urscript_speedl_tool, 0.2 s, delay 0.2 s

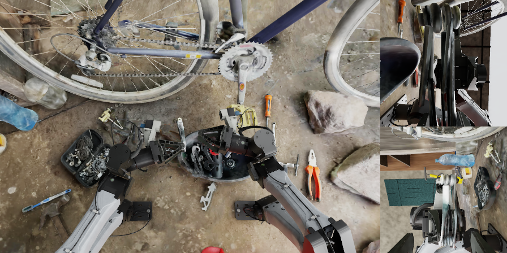R 41 669 186, -97 2 24, 2 100 -1, 59. L -25 676 150, 95 6 30, 6 -100 2, 28. Camera 910, 1 95 31, 100 -1 0

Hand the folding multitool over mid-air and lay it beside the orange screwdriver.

speedl(in_tool([0.000, -0.025, 0.022, 0.05, 0.02, -0.10]), a=5) # right
rq_move(90) # right
speedl(in_tool([-0.003, 0.010, 0.002, -0.08, 0.00, 0.00]), a=5) # left
rq_move(255) # left
